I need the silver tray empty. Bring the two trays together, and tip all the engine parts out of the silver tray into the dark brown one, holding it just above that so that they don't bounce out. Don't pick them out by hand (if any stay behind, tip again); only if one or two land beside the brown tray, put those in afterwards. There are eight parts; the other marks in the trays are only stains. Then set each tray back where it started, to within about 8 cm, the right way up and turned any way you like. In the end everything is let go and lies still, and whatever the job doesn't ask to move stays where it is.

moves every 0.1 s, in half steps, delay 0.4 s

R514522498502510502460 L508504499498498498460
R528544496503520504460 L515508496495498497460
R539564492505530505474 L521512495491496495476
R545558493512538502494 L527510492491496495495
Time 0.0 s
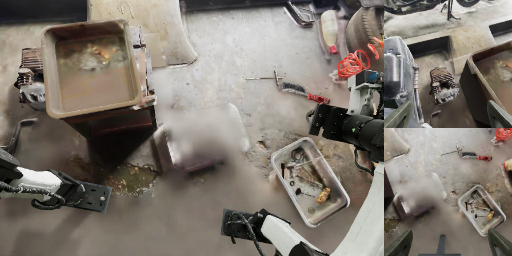C572 R591625299508585551599501483094 L369628341514556582599499484094

R542540497516536500500 L533502493491496495500
R546538499520538499500 L537502488491496495500
R552544498520542499500 L541502488491496495500
R548544495516540498500 L538504486491496493500
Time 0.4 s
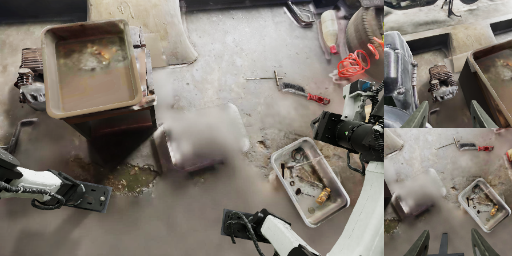C572 R594635298509588547597504475051 L369630340513558580599497486052

R546544495516542498500 L538506486489496492500
R548544495518544497500 L540506486489494492500
R545536491516540498500 L538508484489496492500
R547538489516544498500 L540508484487496492500
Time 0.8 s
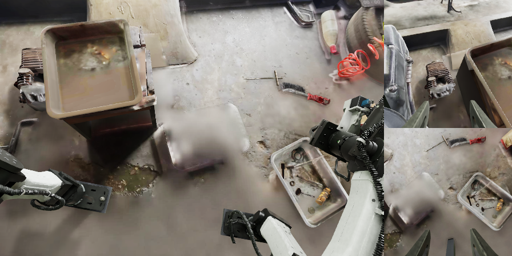C572 R599646295514587548590508458050 L372632340513561578599495487051

R547542491518546497500 L540508484486494490500
R539536490515540496500 L536508484489494492500
R540538486516544498500 L538508482486494490500
R544538485515550496500 L538508482486494490500
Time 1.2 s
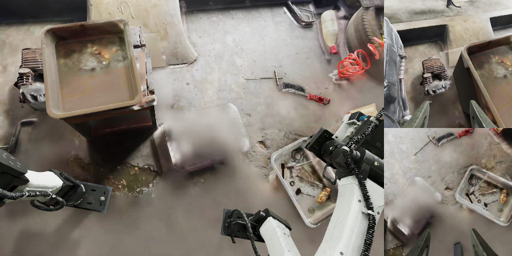C572 R604657293521586546581511442050 L376634340514564575599492489051

R538528486514542496500 L534506485489496492500
R538536484514546496500 L538508484487496492500
R542540481515550496500 L538510482487494492500
R536532482514542496500 L534506483489496492500
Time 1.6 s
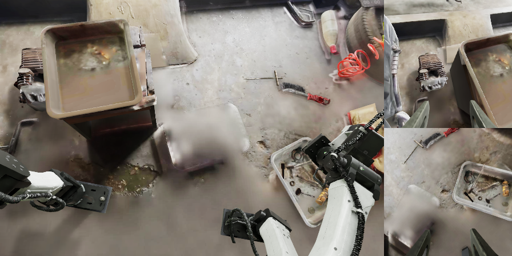C572 R608667291527585544568515429050 L379636339514568572599488492051

R535532480514544496500 L534508483487494492500
R540534482515550496500 L534508483487494492500
R538552472514558498500 L538512484484494490500
R535560466512562500500 L540514482482492489500
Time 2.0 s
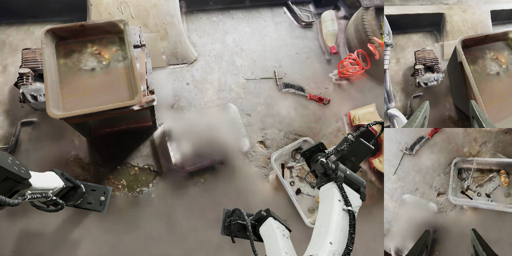C572 R611677287534585540552518417050 L382638339515571569599484494051

R535560468514562500500 L538514482482492489500
R535558468514564500500 L538516482482492489500
R534556468514566500500 L534516483482492489500
R532554469514566500500 L533516481480492489500
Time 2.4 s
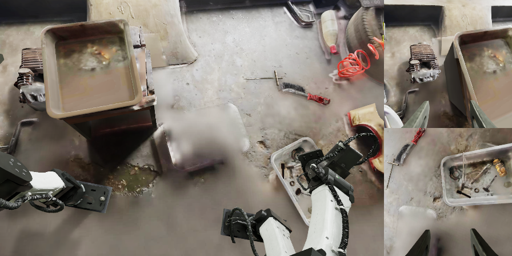C572 R613686283540585535533522408050 L385640338516574565598481498051

R529552467514566498500 L532516483480492489500
R527552467514566498500 L530518483480492487500
R525550468514566498500 L528518485480492487500
R525550468512566498500 L526520488480492487500
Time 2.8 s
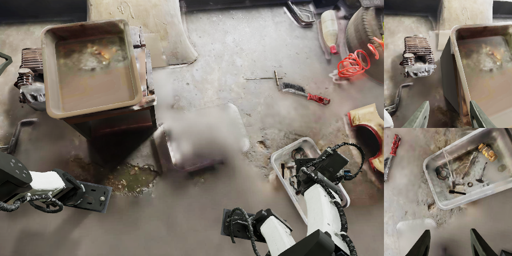C572 R615697278544586525506526404050 L389643338518578560597477502051

R523548468512566498500 L525522490478492487500
R522548470512566498500 L521524493478492487500
R518546471512566498500 L519524493478492487500
R515548469510566498500 L517518493478492487500
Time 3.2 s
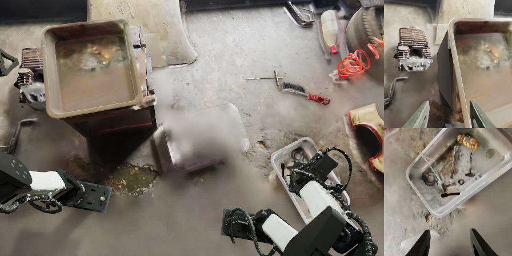C572 R617708273546587515477529407050 L392644337519581555596473507051

R511546470508566499500 L517514493478492489500
R512540474508562499500 L515510496480494491500
R515526481508550497500 L512504496485494492500
R519518491507544495500 L509502495487496494500
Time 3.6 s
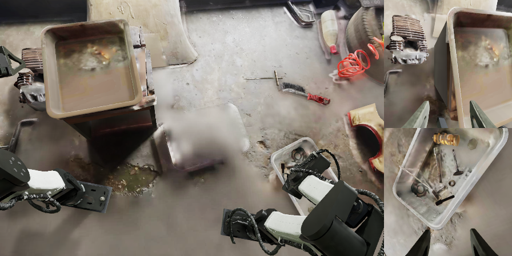C572 R618717270546589506451531419050 L395648337522584549594469512051

R521514495505538493500 L509502495487496494500
R519514493501534496500 L510500496489496494500
R515514490499532496500 L510500496489498494500
R513508490499524496500 L509498495491498495500
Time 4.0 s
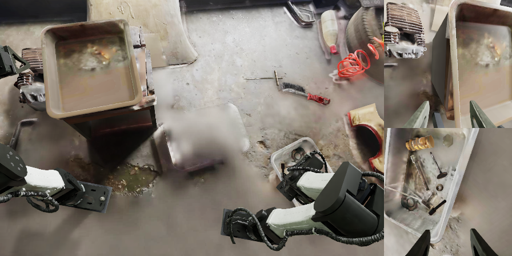C572 R616724266543590497431530435050 L396651337524587544592466517051

R512508488497524496500 L509498495491498495500
R510510488497524496500 L512498496491498495500
R510514488496526499500 L510498496489498496500
R510510486495520497500 L510498496491500497500
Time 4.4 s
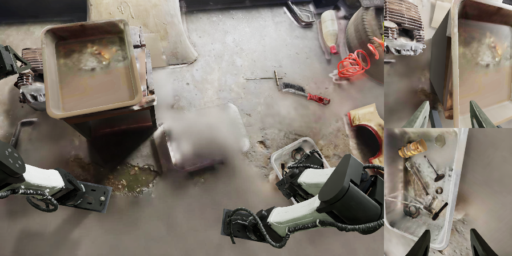C572 R617727267541591494422532446050 L396652337525587542591464520051

R510504486495514497500 L507496495491500497500
R508498487493510497500 L507496493494500499500
R508498485493508497500 L507494495494500499500
R506498485491506497500 L507494495494500499500
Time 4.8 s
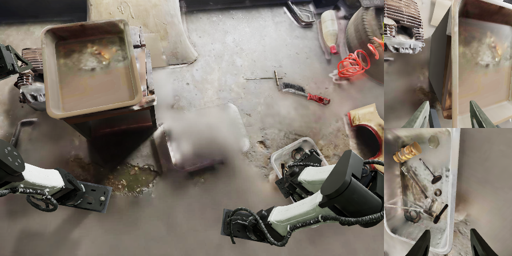C572 R618729267540591492417532454050 L397652338526588540591464522051

R506498485491506497500 L507494495494500499500
R506498485491506497500 L507494495
R506498485491504497500 L507494495
R506498485491504497500 L507494495
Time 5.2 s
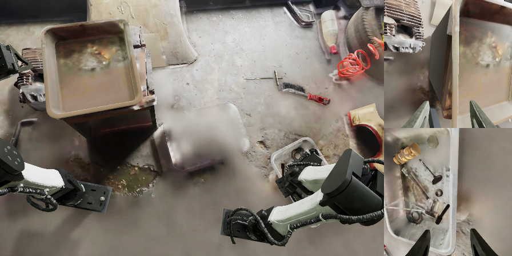C572 R618729267541591492416534457050 L397652338526588540590464522051

R506498485491504497500 L507494495
R506500485491504497500 L507496495
R506500485491504497500 L505500495
R506498485491504497500 L501502496
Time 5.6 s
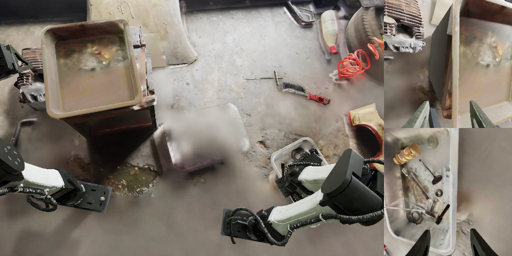C572 R618729267541591492416534457050 L397652338526588539590464523051

R505500483491504497500
R506500485491504497500
R506500485491504497500
R505500483490504498500
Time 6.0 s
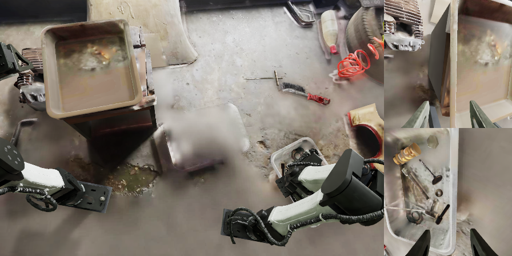C572 R618729267541591492416534457050 L398652337526589538590464523051

R505500483490504498500
R505500483491504497500
R506500485491504497500
R506500485491504497500
R505500483490504498500
R505500483490504498500
R505500483491504497500
R506500485491504497500
R513520478491504497500 L511514504
R518540471490504498500 L522528509
R525560466490502498500 L532546513
R532566471493498497500 L535558517
R544568483497496494500 L526556524507498503500
R552570494499496492500 L519552531511498504500
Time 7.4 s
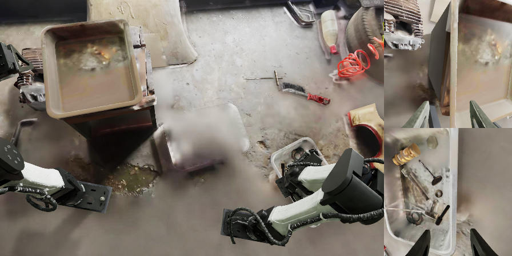C572 R619731267540591492416533458050 L398652337526589537590464523051

R551564504501494492493 L516546536513498506493
R545556505501494494493 L514544536513498506493
R535542503501494496486 L511538535511498504486
R526536500500496498489 L509536529511498504489
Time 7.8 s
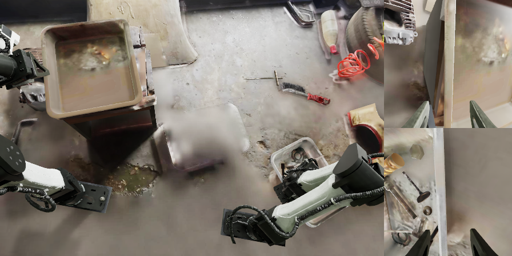C572 R621743260538591486414530459050 L404662338529590531589462524051

R518528497498496498485 L506532525509498503485
R511526494496496501490 L507534519507498503491
R507522491494496503487 L507530517504498501487
R504520489494498503492 L506528515504500501491
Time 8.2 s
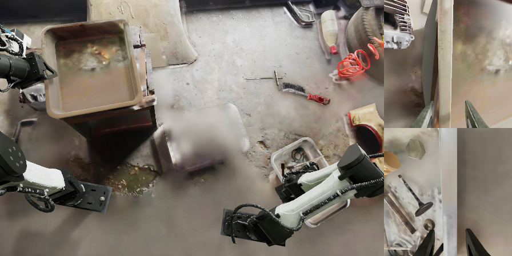C572 R627752261541591489415533459036 L407668342528590534590463524037

R500516490494498503479 L506524511502500502480
R498514490494498503483 L503522508502500502484
R501510492496498501495 L505518505502500502495
R501510492496498503494 L507518505502500500495
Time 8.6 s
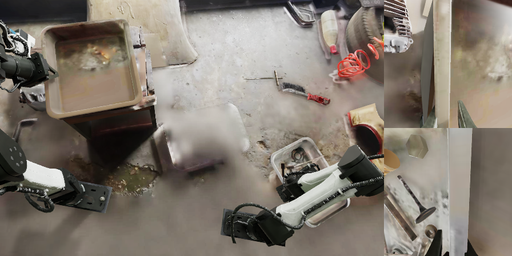C572 R630755262542590490416535458018 L408671344527589536590463524019

R501510492496498503494 L507518505502500500495
R501510492 L507518503
R499500494 L504506501
R497488494496500501494 L502496498
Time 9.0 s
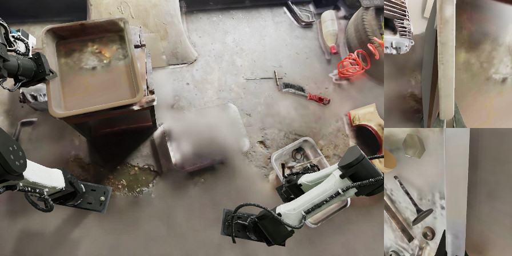C572 R630756261542590490416534458006 L408672345526590536590464524006

R504464497498500498494 L502476498
R510440500499500494494 L502458498
R526402510502502488494 L504428499
R545370517507504479494 L507406503505502495496
R573346527509508466494 L511390506509502493496
R586374531510508460494 L515418506509504491496
R594368534511510456494 L518424499506504489496
R578378520506510463494 L520430497504504489496
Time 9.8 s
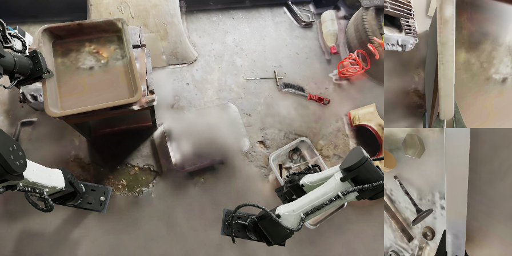C572 R625750260534593489414526455006 L406667343523591533591468526006

R562372510503510467494 L520418501506504489496
R562396510503510467494 L519432505509504491496
R560422509503510467494 L518458501509504491496
R558446507501510469494 L518480499506504489496
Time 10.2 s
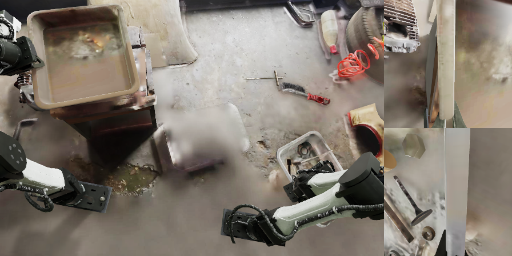C572 R628736263538592493416531456006 L406655344522591534591468526006

R558450507501510469494 L517486503506504489496
R567448512505510467494 L515484508509504491496
R573446517506510463494 L516482512511504492496
R574444519508510462494 L514480512513504492496
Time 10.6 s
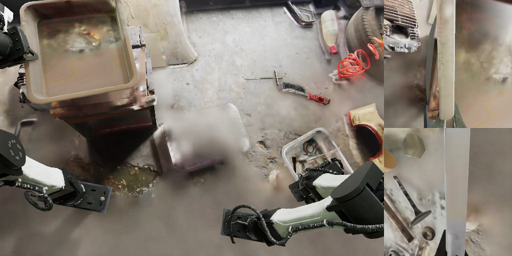C572 R628728263538592493416531456006 L406648344522591534591468526006

R574444521508510462494 L514478512513504492496
R574444521508510462494 L514480512513502492496
R574444521508510462494 L514478512513504492496
R574444521508510462494 L514478512513504492496
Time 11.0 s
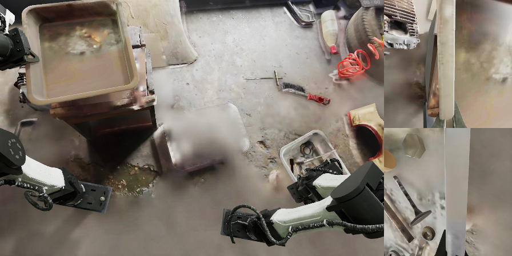C572 R627728262536593491415528456006 L406649343523592532591468527006

R576444520508510460494 L514478512513504492496
R574446521506510463494 L514478512513504492496
R570452517507510465494 L514478512513504492496
R563458516505508469494 L514478512513504492496
R561460517505508469494 L514478512513504492496
R559460517505508469494 L514480512513504492496
R561460517506508471494 L512480512513504494496
R561460517506508471494 L512482510511502494496
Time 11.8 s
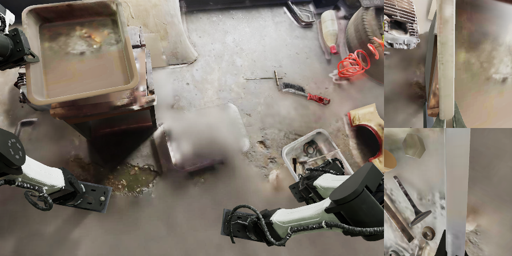C572 R628726262539592491415531457006 L406649343523592532591468527006

R561460517506508471494 L510482511512502496496
R559460517506508471494 L510482511512502496496
R559460517506508471494 L508482511512502496496
R559460517506508471494 L508482511512502496496
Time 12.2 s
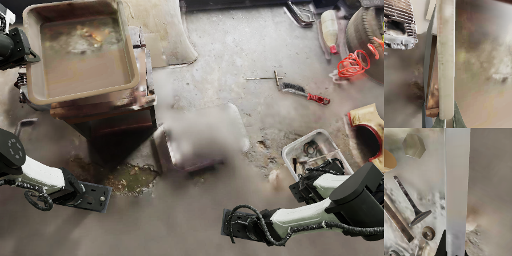C572 R629726262539592491415531457006 L407648343524591532591467526006

R559460517506508471494 L508482511512502496496
R559460517506508471494 L508482511512502496496
R557462517506506471494 L508482511512502496496
R553468518506504475494 L507484509510502496496
R543476516505504481494 L505484507510502498496
R530484511504502487494 L503486506508502501496
R522488509502502490494 L503488504506500501496
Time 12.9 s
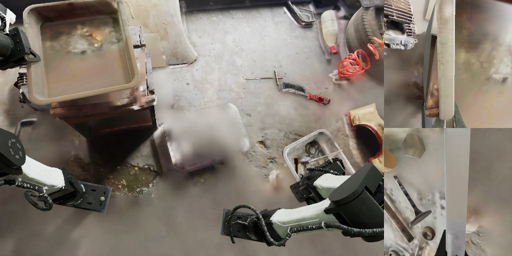C572 R630725262541590490416534458006 L407648343525591533590466526006

R519488507502502490494 L502488502
R519488507502502490494 L500488502
R519488507502502490494 L500488500
R519490507503500491494 L500488502
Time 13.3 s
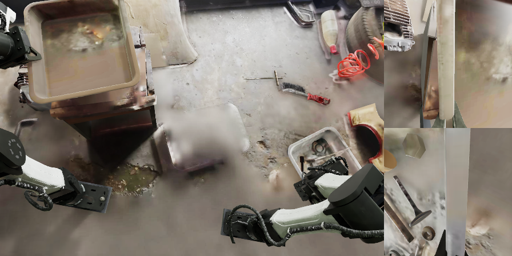C572 R634723263546588491418539459006 L408648344527590534590464525006

R519490507503500491494 L500488502
R523470517505490491494 L502490500
R527450528504480489494 L502488500
R531426540507466491494 L506488497
R530414548507456493494 L509490495
R523432545506460497494 L509490493
R516434548504456501494 L516490487
R508434551503452504494 L522494482502502500496
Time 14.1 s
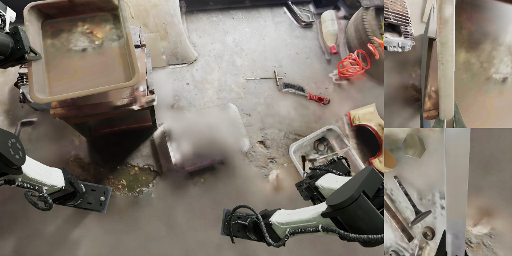C572 R635719264549587493420542457006 L408648344527590534590464525006

R503440546503454506494 L524500482
R507428556505450503494 L529506477
R510416565508448501494 L532510473
R510422563510452500494 L530508473
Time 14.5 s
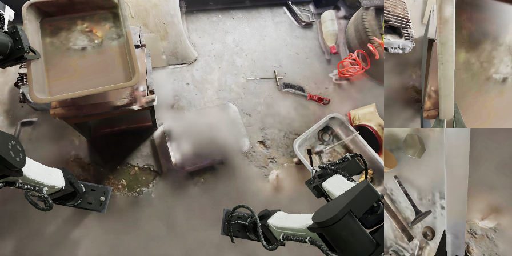C572 R638708268552585502429545446006 L408646344526589536590464523006

R507414570512450500494 L532506473
R502410575512446502494 L534506470498498498496
R499418571512450502494 L532508473
R494412576514446502494 L536510470
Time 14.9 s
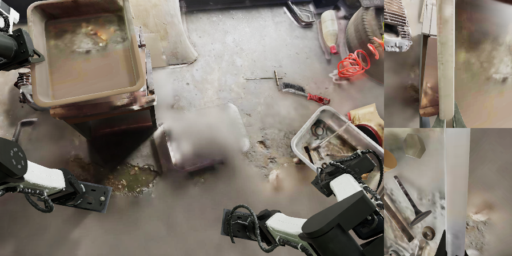C572 R638700272548587508439540431006 L412646342527589536591464522006

R489408583514444502494 L539512466
R486414581517446503494 L535512466
R481408588519442503494 L535512466498496500496
R476402593519440505494 L535512464498496500496
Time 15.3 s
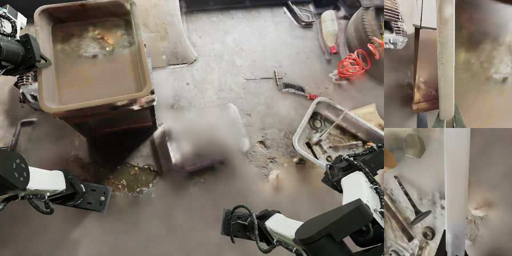C572 R639690276545588514451537421006 L417645338528589536591463520006

R473410587519446505494 L532516469
R468406592521442505494 L535516466
R462408593521440507494 L539518464496496503496
R459418585522444509494 L533520466497494505496
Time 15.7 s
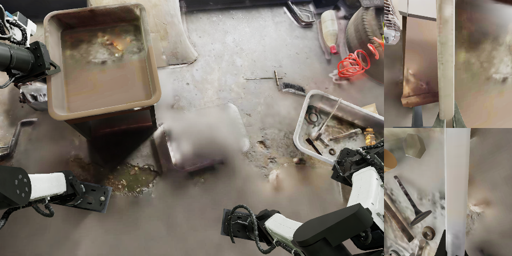C572 R638681281541589519466534412006 L424645333530588536590461519006

R454418592522442509494 L535520466497494505496
R450418595522440509494 L535520466499492506496
R449428591520442511494 L530522471499492506496
R446428595522440511494 L532520471499492506496
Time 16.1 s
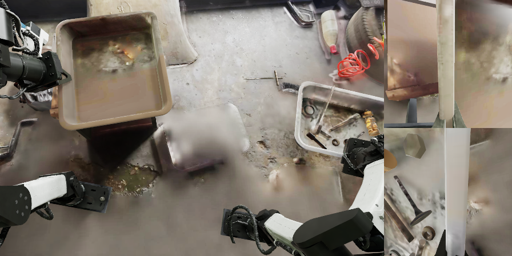C572 R636669287538589524483532407006 L432646328533588534590460517006

R442432598522440511494 L534522472501490506496
R444442592520444513494 L531522477501490506496
R436440597522440513494 L532524475503490506496
R433436600522438511494 L533522479505488505496
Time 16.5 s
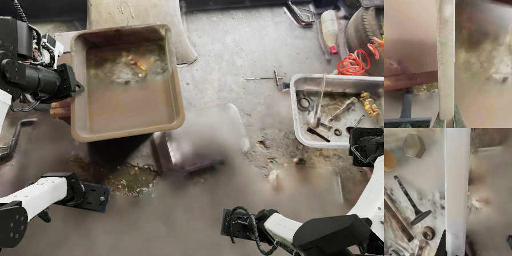C572 R633657293535589531502532405006 L440647321535588532590459515006

R434440595522442511494 L530522483505488505496
R428438598524440510494 L532520485505486505496
R422436597526440512494 L535520489507484503496
R425444591524444512494 L531520493509484505496
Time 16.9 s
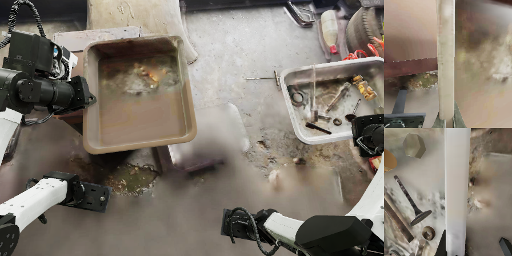C572 R629648300531588536521531407006 L448649314536588530590459514006

R420442594526442512494 L533520493510484502496
R414440596526438512494 L536518496512484502496
R417446592526442514494 L533516503514484502496
R408444595528440514494 L535516505514484502496
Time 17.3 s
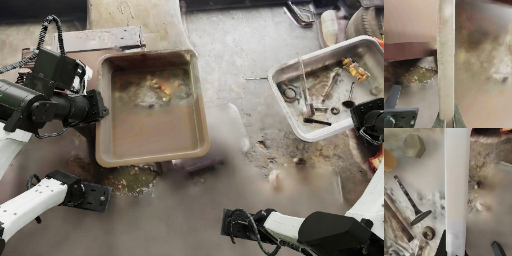C572 R623640307528586542540529413006 L456651306537589526590459513006

R401442594528438514494 L537514506516482500496
R404448588527442516494 L534512511516482500496
R399446591529440516494 L536512511518480497496
R393446590529438516494 L538512512518480497496
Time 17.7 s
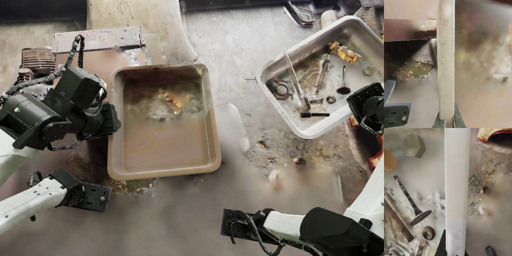C572 R617632314524584548557528422006 L464654299538590523590459512006

R398450585529442516494 L537512516520480497496
R390450584531438517494 L537510516520482497496
R381448583531438517494 L540512520520482497496
R387450580531440517494 L536512525520482497496
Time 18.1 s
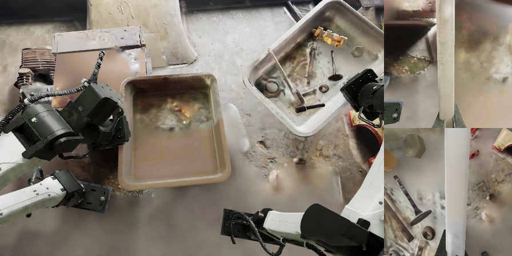C572 R609626320519582555571527435006 L470656294538590521590459512006

R379448582533438517494 L536514525520482497496
R371450581533436519494 L535516527520482497496
R375452578533438519494 L535514527520482497496
R366452578534438521494 L533512529522482497496
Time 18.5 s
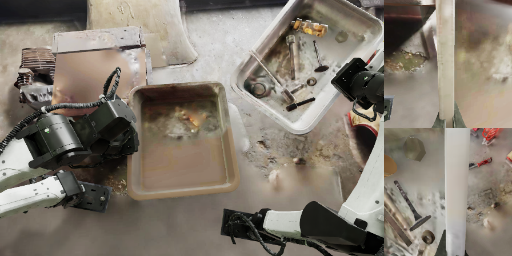C572 R600621326513579560582525449006 L476658288539590520590458512006

R364454574534438523494 L531510532522482497496
R361458568532438525494 L528510534522484497496
R358464563533440527494 L524508537522484497496
R353468559533440529494 L518506540524484496496
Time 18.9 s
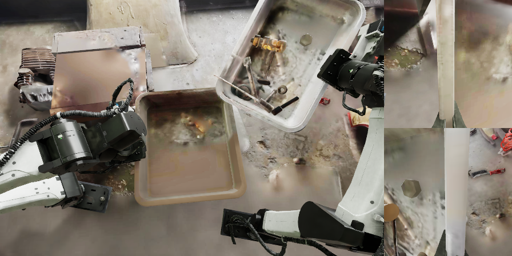C572 R589617331505575566591523467006 L480660285539590519590458512006

R346476552529440530494 L516504540524484498496
R344482539527440530494 L515504542524486498496
R350478527527442530494 L513502543524486498496
R364472521527448530494 L513500545524486496496
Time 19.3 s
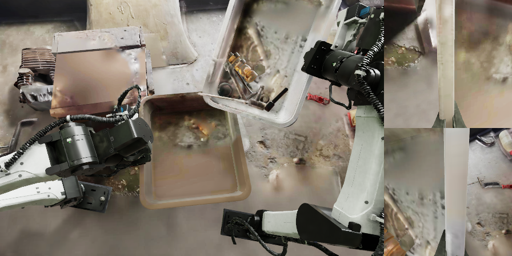C572 R577614337495569572597521486006 L482661283540590519590458513006

R379458515527452530494 L513500545524486496496
R394448508527458530494 L513500545524486496496
R402446505525460532494 L511502543524486498496
R405450501523462533494 L511502543524486498496
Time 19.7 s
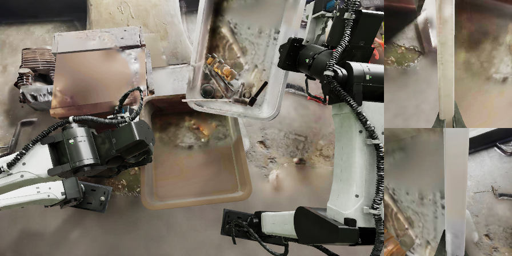C572 R563618342484566574598521502006 L483662283539590519590458514006

R407456498521462531494 L511502543524486498496
R407458498519462531494 L511502543524486498496
R409458498519462531494 L511502543524488498496
R411456498519462531494 L511502543524488498496
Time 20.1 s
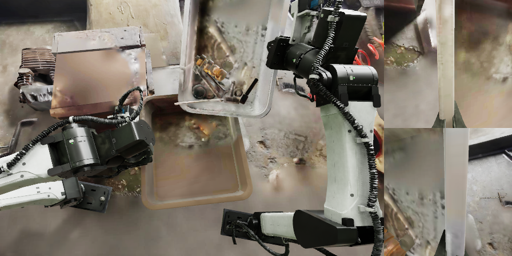C572 R557618344480562576598520510006 L483661283540590519589457514006

R413454497519464531494 L511502543524488498496
R416452495519464531494 L511502543524488498496
R422450494517466532494 L511502543522488499496
R428450491517468530494 L510500541522488499496
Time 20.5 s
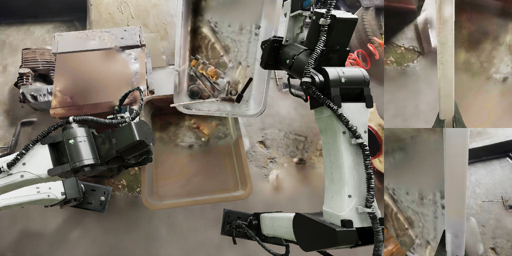C572 R553618345477560577597519514006 L483661283540590519589457514006

R430452493515468530494 L508494535520490497496
R432452490515468530494 L507492533518490497496
R432454492515468530494 L505492532518490497496
R432454492515468530494 L505492530518490497496
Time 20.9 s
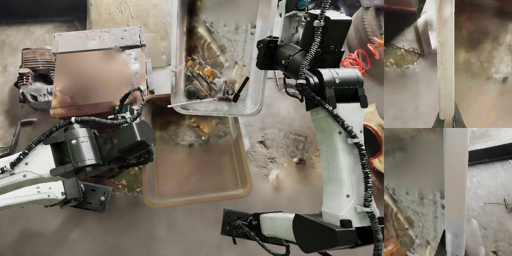C572 R551618345476559577597519516006 L484663284539590521589458514006

R432454492515468530494 L505494530518490497496
R432454490515468530494 L505494530516490498496
R432454490513468530494 L505492530516490498496
R434456490513468530494 L503492530516490498496
R434458492511470529494 L505492530516490498496
